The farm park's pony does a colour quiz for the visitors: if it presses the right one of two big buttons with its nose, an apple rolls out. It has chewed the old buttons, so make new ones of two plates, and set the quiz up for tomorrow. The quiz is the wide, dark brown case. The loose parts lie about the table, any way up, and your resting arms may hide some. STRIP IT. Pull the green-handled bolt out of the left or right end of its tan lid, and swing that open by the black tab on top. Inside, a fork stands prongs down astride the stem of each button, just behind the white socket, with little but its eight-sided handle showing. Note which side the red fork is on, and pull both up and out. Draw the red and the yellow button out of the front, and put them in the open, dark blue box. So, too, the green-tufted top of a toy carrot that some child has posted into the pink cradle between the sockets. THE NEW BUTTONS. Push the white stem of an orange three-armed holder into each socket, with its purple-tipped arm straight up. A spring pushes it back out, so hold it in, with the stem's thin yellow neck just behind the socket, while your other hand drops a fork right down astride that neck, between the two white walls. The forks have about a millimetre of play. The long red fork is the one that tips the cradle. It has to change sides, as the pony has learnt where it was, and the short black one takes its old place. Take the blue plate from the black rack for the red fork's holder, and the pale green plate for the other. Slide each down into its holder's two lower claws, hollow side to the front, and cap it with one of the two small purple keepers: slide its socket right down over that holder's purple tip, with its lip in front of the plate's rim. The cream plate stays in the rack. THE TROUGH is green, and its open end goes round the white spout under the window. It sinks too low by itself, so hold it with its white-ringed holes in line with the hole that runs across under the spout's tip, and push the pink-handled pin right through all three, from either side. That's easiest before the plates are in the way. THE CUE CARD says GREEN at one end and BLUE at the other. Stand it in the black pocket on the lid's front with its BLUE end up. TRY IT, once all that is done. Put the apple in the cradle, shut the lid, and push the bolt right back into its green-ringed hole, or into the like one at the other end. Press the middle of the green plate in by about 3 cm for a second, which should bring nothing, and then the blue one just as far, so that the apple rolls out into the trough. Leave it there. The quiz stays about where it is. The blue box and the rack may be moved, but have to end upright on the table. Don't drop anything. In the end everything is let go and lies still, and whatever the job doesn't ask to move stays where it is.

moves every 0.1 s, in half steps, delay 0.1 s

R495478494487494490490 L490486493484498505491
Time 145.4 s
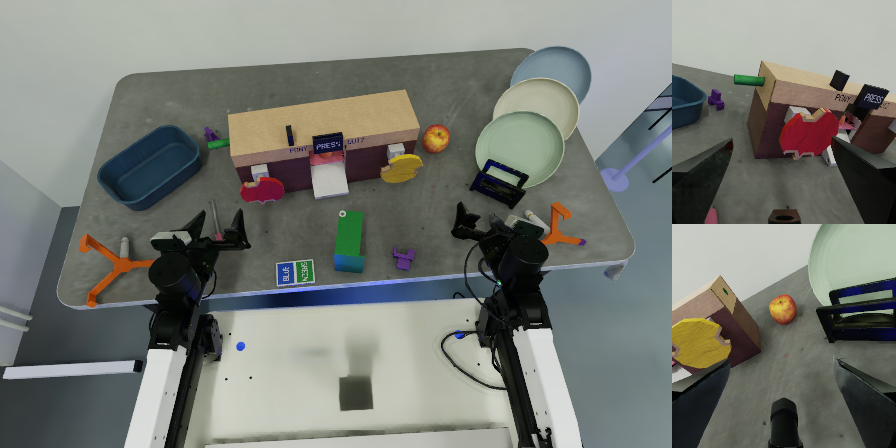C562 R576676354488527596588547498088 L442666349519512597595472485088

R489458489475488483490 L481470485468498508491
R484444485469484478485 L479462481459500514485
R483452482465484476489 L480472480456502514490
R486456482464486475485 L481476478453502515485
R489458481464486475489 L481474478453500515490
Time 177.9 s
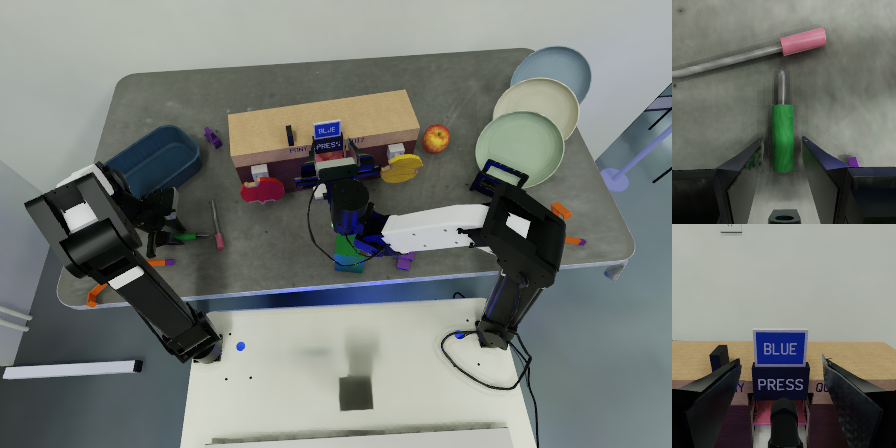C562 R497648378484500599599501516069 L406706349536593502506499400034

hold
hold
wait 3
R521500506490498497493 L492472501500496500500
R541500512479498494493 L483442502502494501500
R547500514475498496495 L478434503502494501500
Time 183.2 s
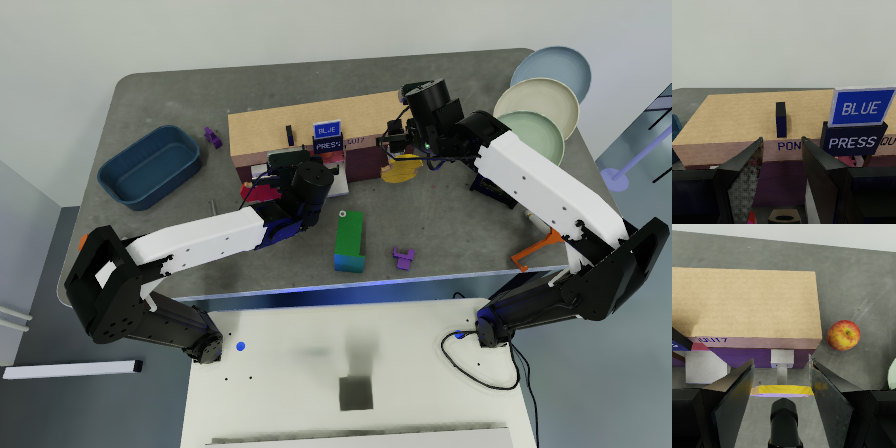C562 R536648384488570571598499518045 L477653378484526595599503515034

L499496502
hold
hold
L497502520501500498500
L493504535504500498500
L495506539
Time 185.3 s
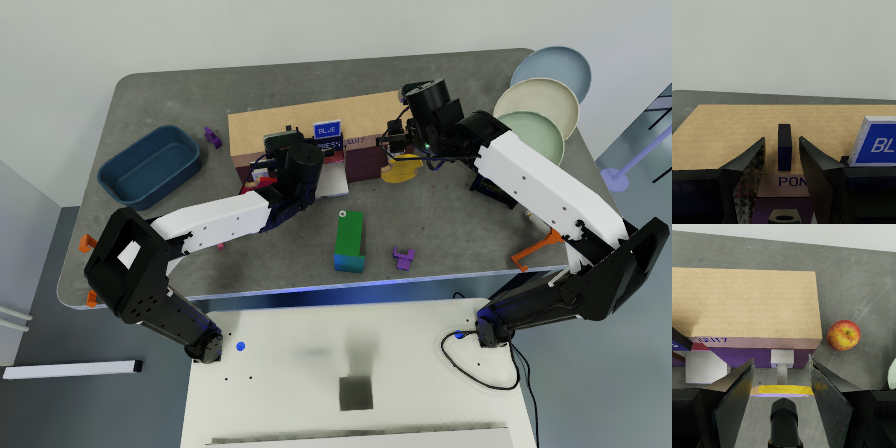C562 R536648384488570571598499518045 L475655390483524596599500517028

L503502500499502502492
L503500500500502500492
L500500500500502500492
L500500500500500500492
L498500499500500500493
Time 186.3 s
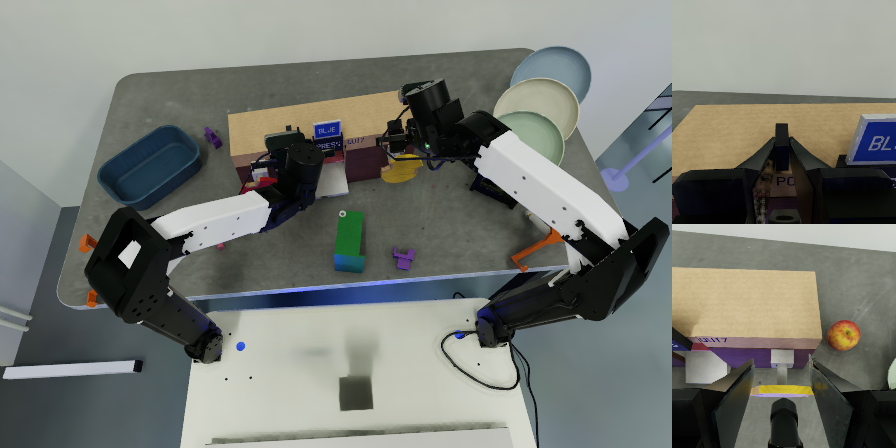C562 R536648384488570571598499518045 L475655390484524596599501516012

hold
hold
hold
L497474510494500498500
L495448519487500497500
L494432531484500495500
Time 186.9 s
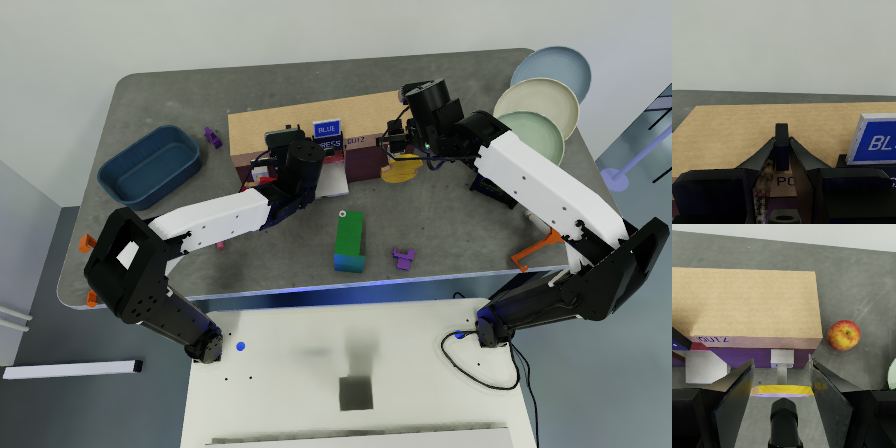C562 R536648384488570571598499518045 L475652391484529594599502516012

L492432537485500493500
L490442543484500495500
L488448549485500496500
L489454554485500496500
L488460559485500496500
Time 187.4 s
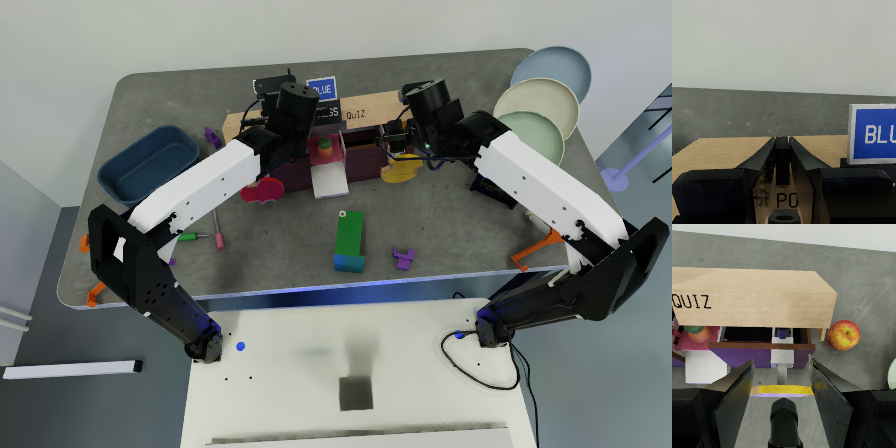C562 R536648384488570571598499518045 L473638402486541590599501515012

L487470563485500496500
L486476567485500496500
L490488543490500497500
L491496538490500497500
L490498543491498498500
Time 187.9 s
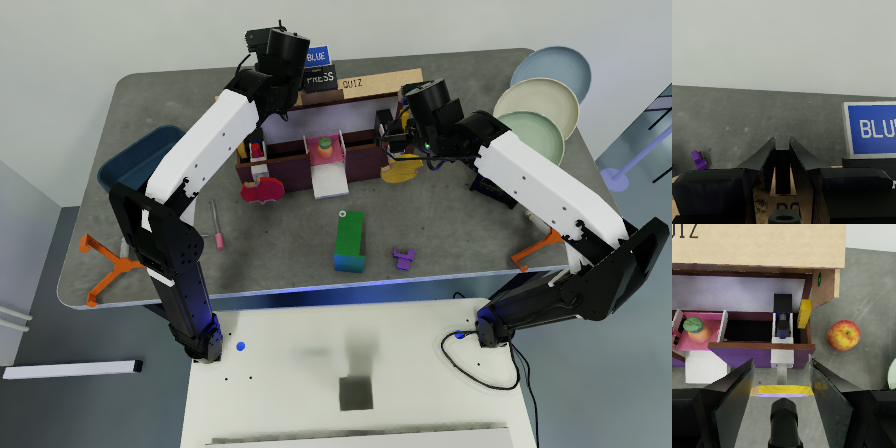C562 R536648384488570571598499518045 L471633414487551585599500515012

L492498547491498498500
L494500528494498498500
L495504524496500499500
L495506524496500499500
L495506526496498499500
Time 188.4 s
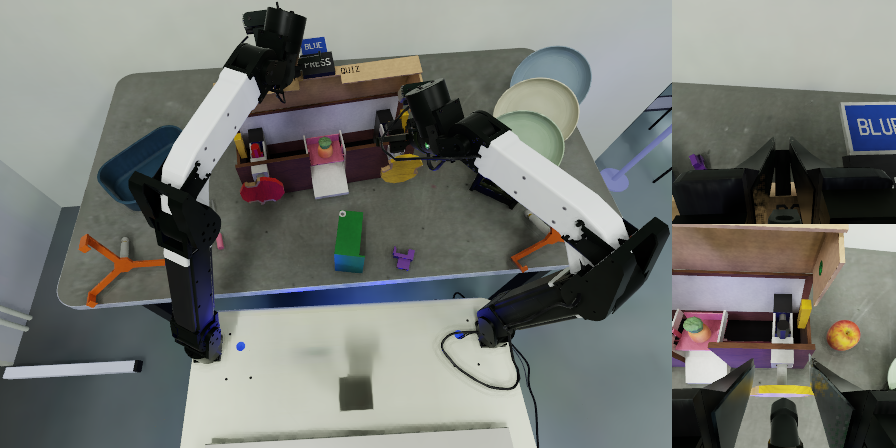C562 R536648384488570571598499518045 L469633421488556582599500515012

L495506524
L494506521496500499500
L494506521
L496506522497500498500
L495506519
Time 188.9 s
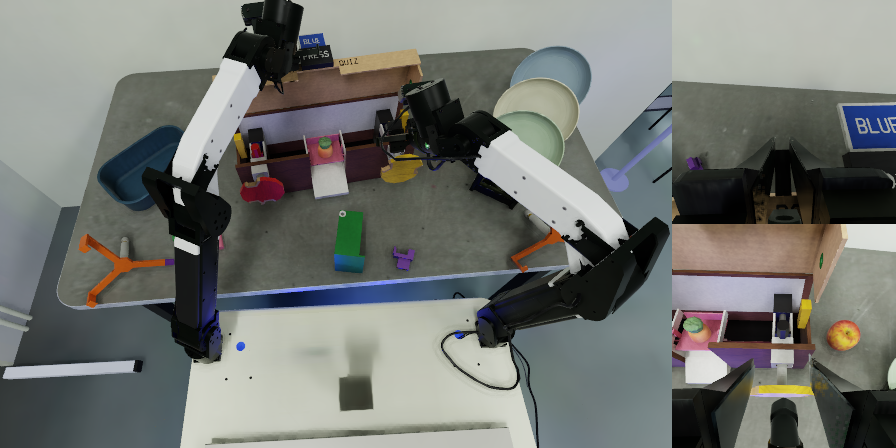C562 R536648384488570571598499518045 L469633425488559580599499515012

L497506513
L498504509
L497504508500498500525
L497504508500498500525
L498506506500498500516
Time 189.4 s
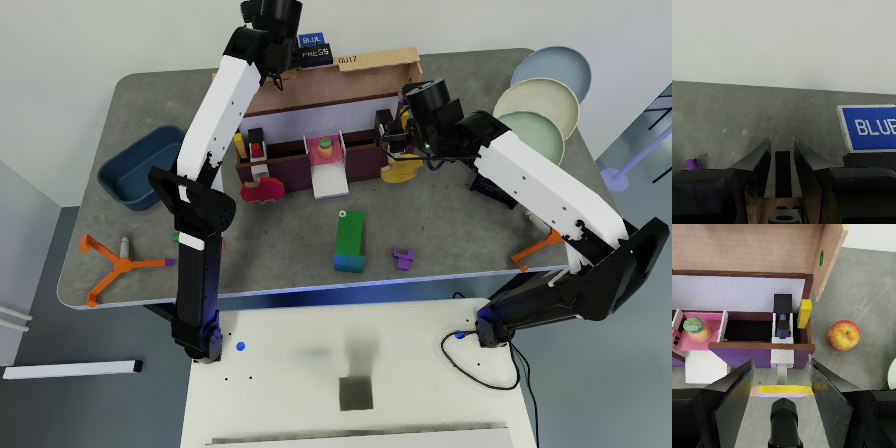C562 R536648384488570571598499518045 L468633426488559580599499515034

L499508504
L499506504
L498504503
L499504502
hold
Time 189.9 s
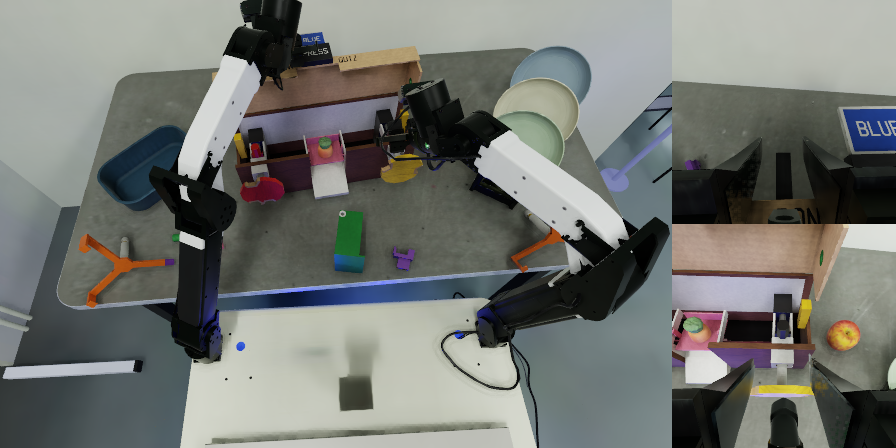C562 R536648384488570571598499518045 L468634427488559580599499516036

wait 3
R499512512 L504486475
R496522525 L506466452
R494528528 L508456440
R492528524 L501456433501500498500
R493522522 L493468424498500499500
R493522522 L491474420
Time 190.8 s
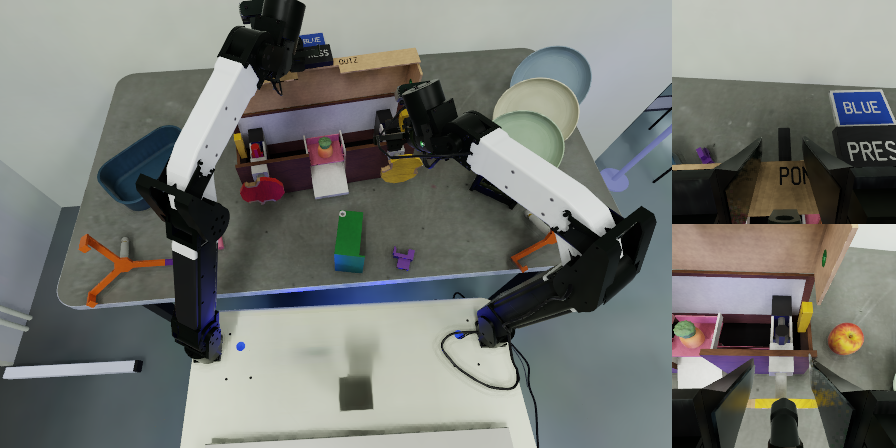C562 R535652389488570571598499518045 L469629414488561578599501515036

R495518514 L494476445
R494516511 L490490447501500496506
R495514514 L487506437498498496506
R495518516 L487508425498500496500
R496514509 L493496450
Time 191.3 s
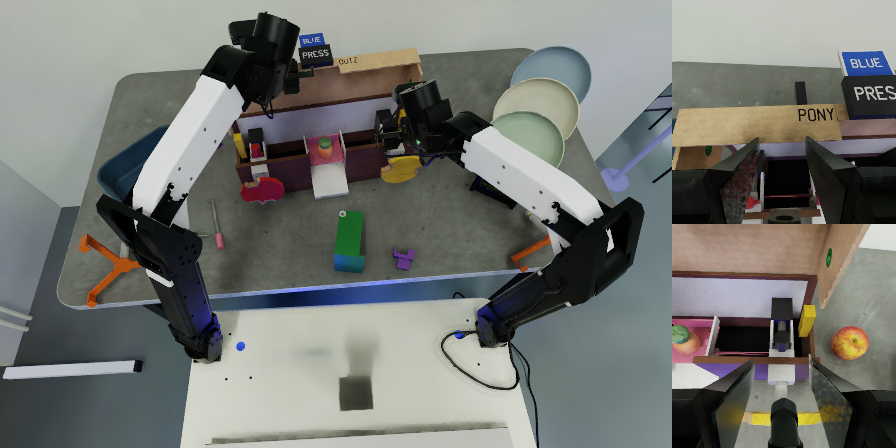C562 R535656392488570571598499518045 L466630398488564576599502514041

R497512508 L488512460501498496500
R497512508 L482534461500498497500
R496514509 L481544453497500498500
R495512506 L489522469
R496510505 L491526476502500494500
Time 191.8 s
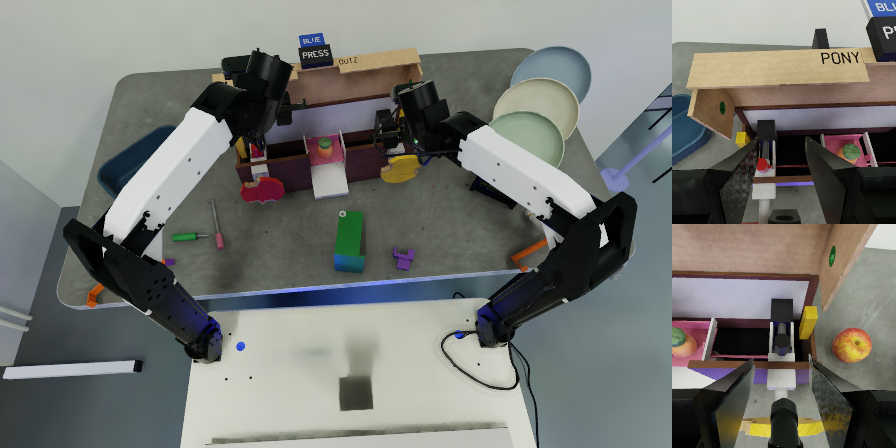C562 R535657394488570571598499518045 L462640389487567573599503515041

R498510503 L487542475499500494500
R496510505 L483550472
R498510503 L486532482
R498508503 L491522488502502494500
R499506502 L492520491502502494500
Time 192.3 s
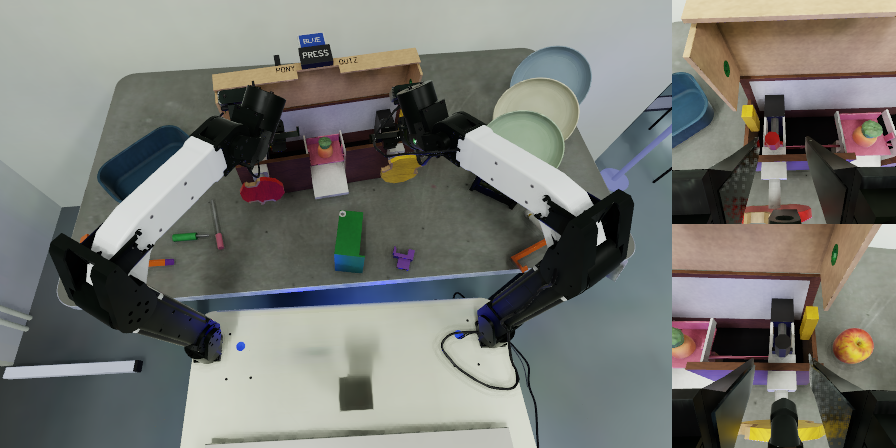C562 R534658395488569571598499518045 L459652383487569571599502516041

R497506500 L493522492
R497506500 L494516495
R497506500 L495508496502502497500
R499504502 L498502496
L498502496
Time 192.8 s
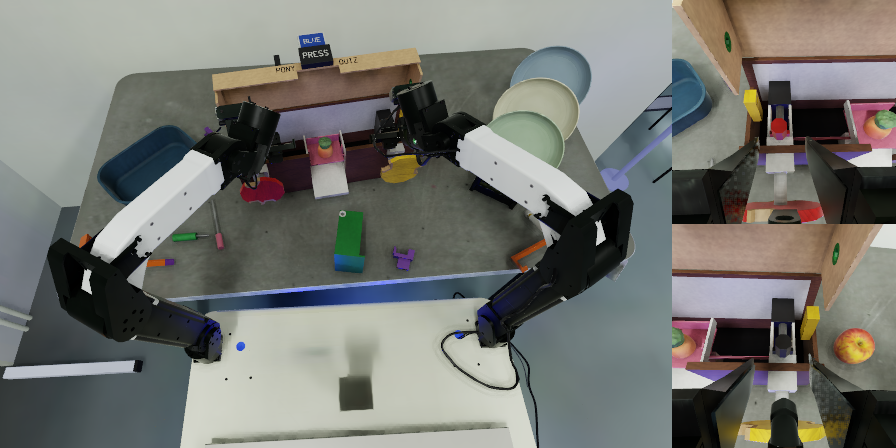C562 R534658395488570571598499518045 L457659382487570570599502516041

L498502496
L497502498502502497500
L498500499
L501496498
L503492500
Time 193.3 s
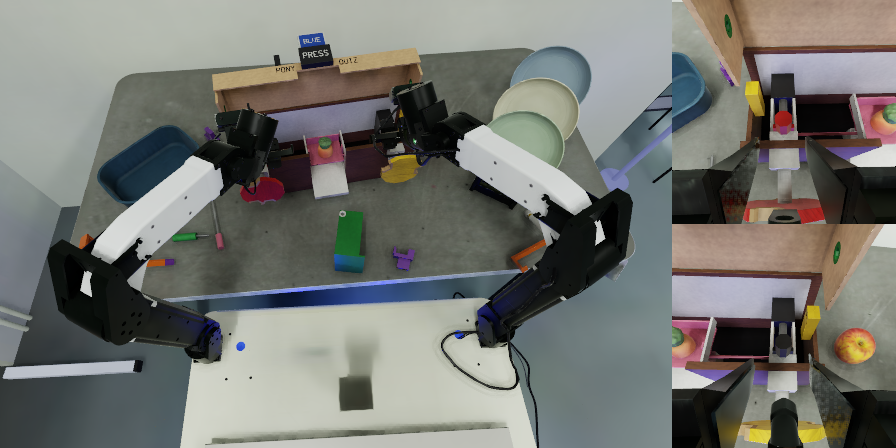C562 R534658395488570571598499518045 L455662381487571570599502516041

L503488500
L503488500
L503486500
L503488500
L503490500
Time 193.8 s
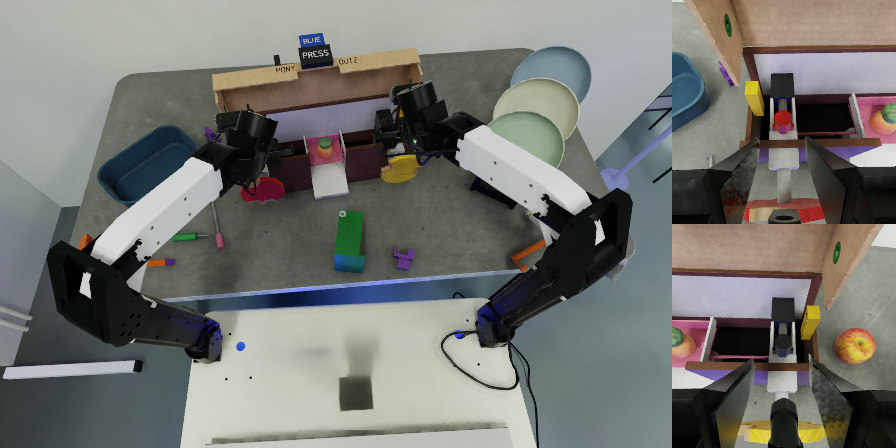C562 R534658395488570570598499518045 L456661381488570570599501516041

L500494500
hold
hold
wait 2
R497514513500500500490 L496512515498500499495
R495526526500500500490 L495522526498500499495
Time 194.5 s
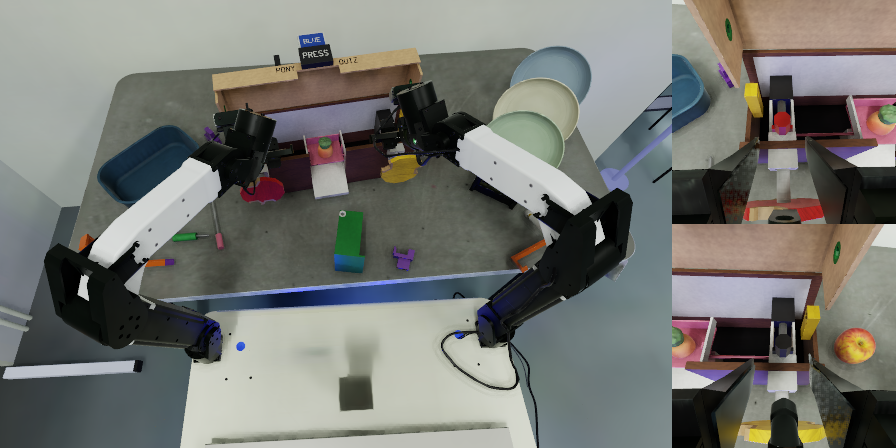C562 R534659395488570571598499518042 L455661381489570571599500516040

R495528529500500500494 L497526530
R497516518 L501516518
R496510515 L499516514
R495510514 L497516513
R496514515 L497518513
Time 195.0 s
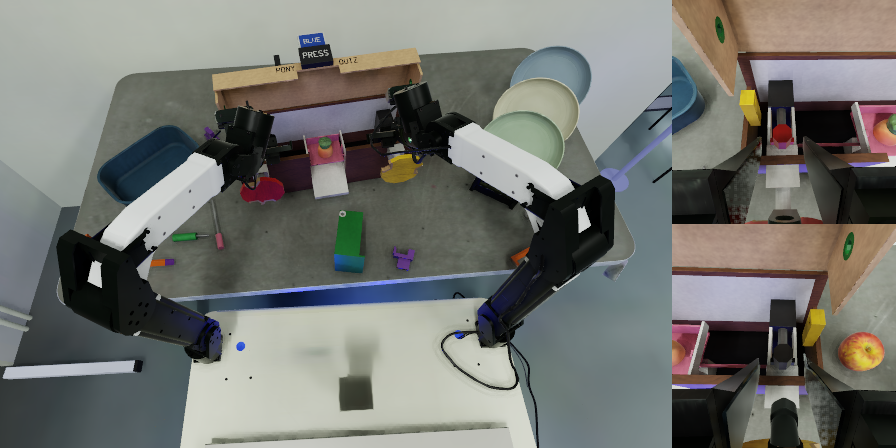C562 R533664400488570570598499518036 L455665386489570571599499516037

R497510513 L499516512
R497508513 L499516512
R496508512 L499516512
R496510512 L499516512
R498506509 L500512507
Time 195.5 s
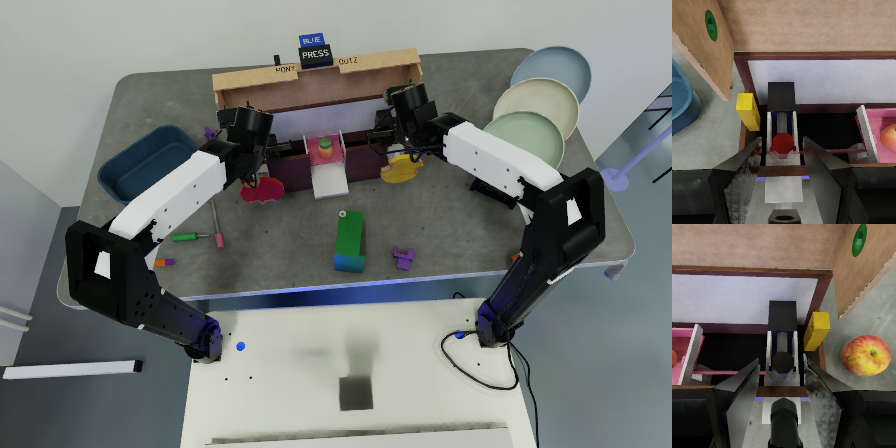C562 R533667403488570570598499518036 L454667389489570571599499515037

R499502504 L500510503
L500506500
R499500502502500501463 L500506500499500502464
R499500502502500501463 L500506500499500502464
R500500500500500500477 L500506500499498502477
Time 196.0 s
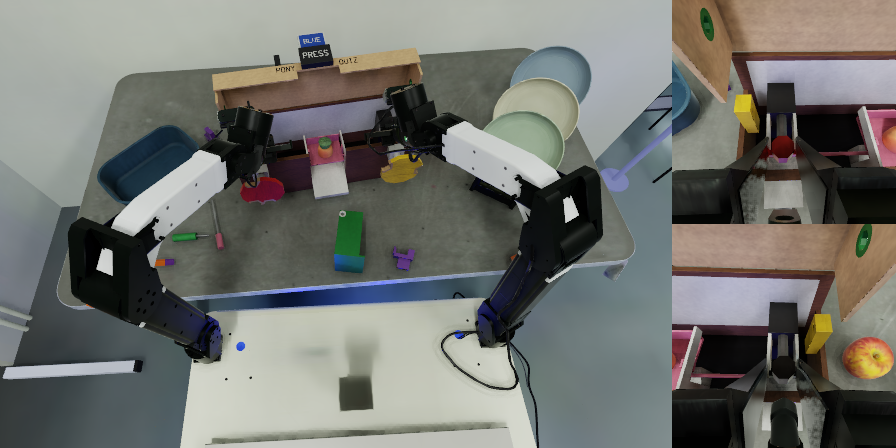C562 R533667404488570571598499518018 L454668390490570571599499515018

R500502500500500500483 L500504500500498500484
R500502500500500500483 L498504499500498500484
R500502500500500500483 L498504499500500500484
hold
hold
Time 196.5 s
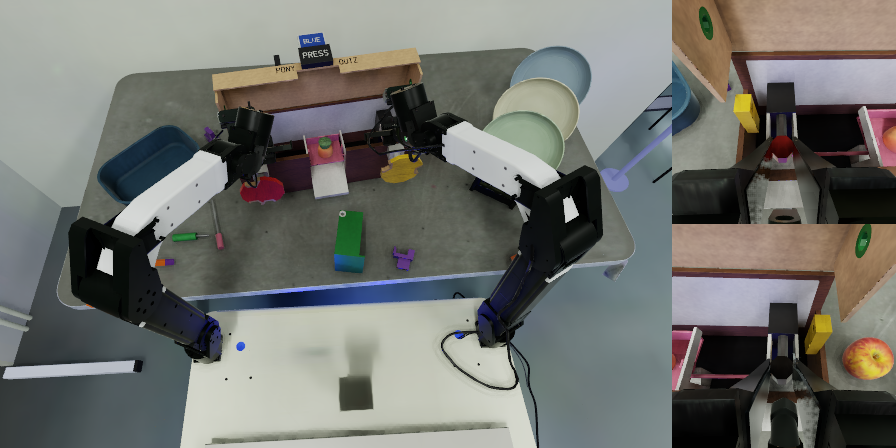C562 R533667404488570571598499518017 L454668390489570571599500515018

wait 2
R500478500 L500480500
R500454500 L498460499
R510432490498494493490 L500430497
R518418483497490490490 L500404497
R537434468492482481490 L496400495500502500490
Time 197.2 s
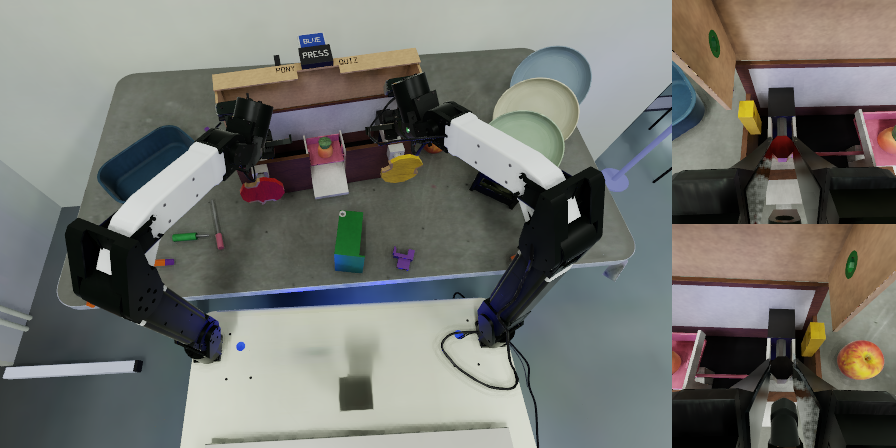C562 R533657403487571570598497521017 L454660390489572569599500515018

R556464457486476472490 L493404492499506502490
R564496446481472465490 L488434483488518506490
R563502445481470465490 L483464472477528510490
R561508443482470468490 L484490465467532513490
R561516441480472467490 L487492465466532514490
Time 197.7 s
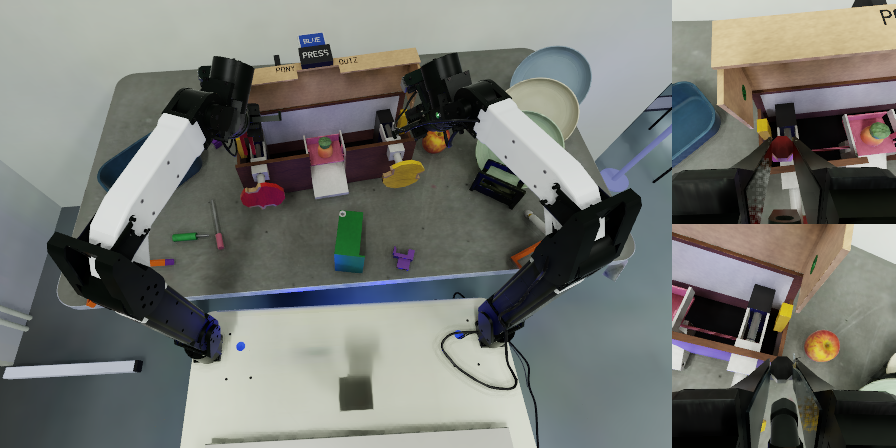C562 R547653393492580559589479541017 L451646386494578562600505503018

R537514458486480479490 L494494475480522510490
R533520457486482479490 L493500472478520509490
R537526448483480477490 L492500468476522509490
R531520456486484479490 L492498474480518507490
R531524456486484479490 L493504470477520507490
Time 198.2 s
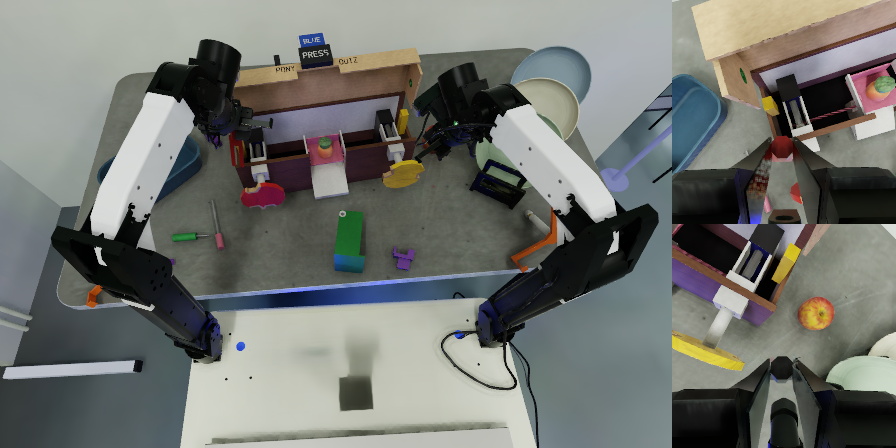C562 R556659383499588548577470556017 L449646380496588547598512486018

R536532450484482475490 L491506466474522508490
R531526456486486479490 L493506470480518507490
R531528456485486476490 L494510462480520507490
R535536451484484475490 L493514457477524507490
R530528457486486479490 L495512464479520504490
